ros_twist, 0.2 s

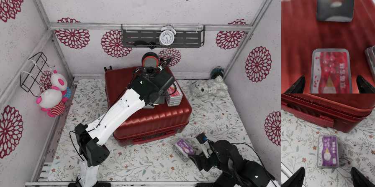R 141 -192 142, 57 43 -70, 60 -80 0, 80. L 347 31 297, 64 1 -77, 0 -100 -2, 86. Camera -121 77 879, 64 -2 -77, -1 -100 1

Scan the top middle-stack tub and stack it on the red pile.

right_twist: {linear: {x: 0.001, y: 0.000, z: -0.003}, angular: {x: 0.00, y: 0.00, z: 0.00}}
right_gripper: {position: 0.080}
left_twist: {linear: {x: 0.000, y: 0.000, z: 0.000}, angular: {x: 0.00, y: 0.00, z: 0.00}}
left_gripper: {position: 0.088}
